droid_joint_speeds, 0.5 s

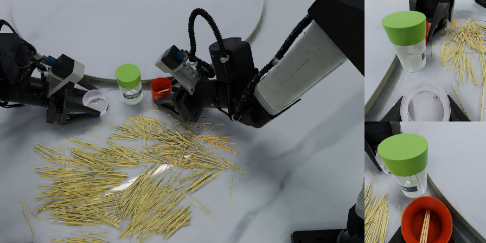R joints 33 116 41 43 -28 -16, 329 -2 20, 37 80 -47, 91 -42 0, 44. L joints -1 118 53 -17 66 83, 315 149 16, 3 -92 -40, -100 -2 -1, 50. Camera -62 -12 531, 53 -4 -85, -5 -100 2

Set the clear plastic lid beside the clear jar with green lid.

[0.00, 0.00, 0.01, 0.01, 0.01, 0.00, 0.58, 0.00, 0.00, 0.00, 0.02, -0.01, -0.01, 0.53]
